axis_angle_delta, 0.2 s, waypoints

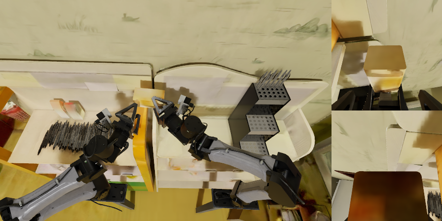R 280 78 360, 71 69 11, 13 3 -99, 60. L 235 149 359, 91 -40 12, -14 -2 99, 91. Camera -106 34 910, 54 0 -84, 5 -100 2

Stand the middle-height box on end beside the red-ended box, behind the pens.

right position: 0.0 0.0 0.0; gripper: 2.0
left position: 2.3 -0.9 1.7; rotation: -0.51 -0.49 -0.71 2.0; gripper: 9.2
